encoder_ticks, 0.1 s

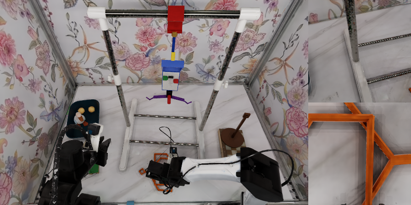R joints 73 102 62 -45 19 78, 146 -15 38, 34 -2 -94, -10 -99 -1, 30. L joints -10 25 40 -41 9 4, 207 243 255, 85 -31 -43, -34 -94 0, 26. Camera -129 59 887, 64 0 -77, -1 -100 0
2882,3212,2750,1537,2269,2936,30,1935,2334,2504,1578,2151,2092,26

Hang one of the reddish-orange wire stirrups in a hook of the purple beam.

2874,3217,2730,1553,2268,2931,30,1932,2335,2504,1575,2151,2094,26
